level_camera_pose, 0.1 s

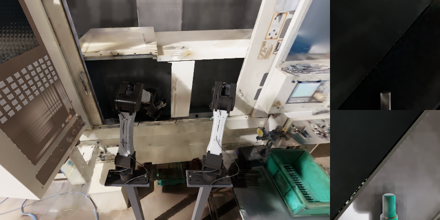R 368 749 879, 23 95 23, 71 0 -71, 12. L -57 749 842, 30 90 32, 73 0 -68, 6. Camera 903, -1 63 78, 100 1 0
R592687470523595523571500429012 L486687461530590532573500432006

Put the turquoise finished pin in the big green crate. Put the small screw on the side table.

R593677468524593526572501431000 L486679459531588535572501431000
